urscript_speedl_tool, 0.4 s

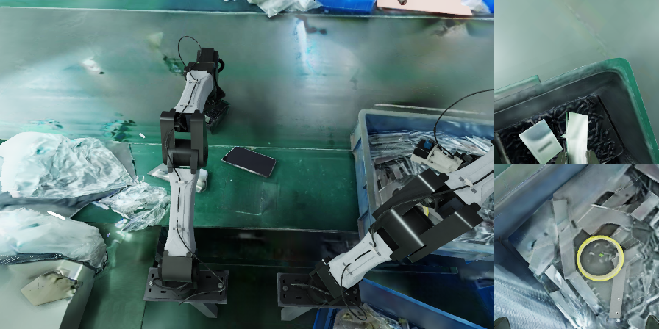R 448 625 319, -12 97 20, 68 -7 73, 92. L -132 775 717, -9 92 37, 77 -17 62, 14. Camera 835, 0 85 53, 100 0 0

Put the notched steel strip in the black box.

speedl(in_tool([0.000, 0.000, 0.000, 0.00, 0.00, 0.00]), a=5) # right
rq_move(0) # right
speedl(in_tool([-0.008, -0.003, 0.020, 0.02, -0.02, 0.00]), a=5) # left
rq_move(255) # left
